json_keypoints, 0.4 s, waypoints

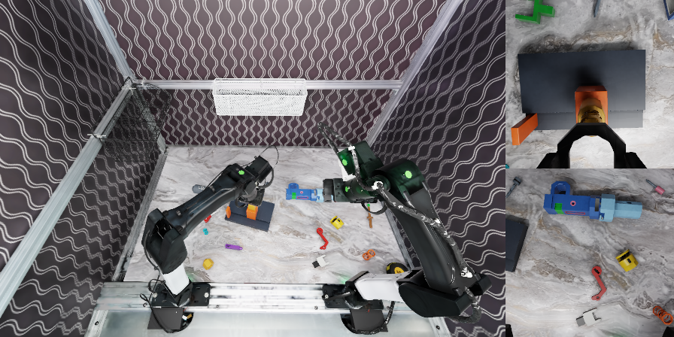R 238 -220 329, 42 -1 -91, 0 -100 1, 93. L 304 58 185, 32 -8 -94, -27 -96 -1, 42. Camera -104 45 890, 62 1 -79, 1 -100 0
{"right": {"points": [187.4, -219.3, 438.3, 237.6, -163.3, 329.0, 237.7, -276.7, 329.7]}, "left": {"points": [265.2, 68.0, 297.8, 295.4, 28.4, 184.3, 312.0, 88.0, 184.8]}}

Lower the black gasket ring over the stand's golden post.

{"right": {"points": [188.1, -219.5, 438.7, 238.1, -163.5, 329.3, 238.1, -276.9, 330.0]}, "left": {"points": [270.1, 67.5, 291.8, 307.5, 47.7, 179.1, 312.9, 67.0, 179.3]}}
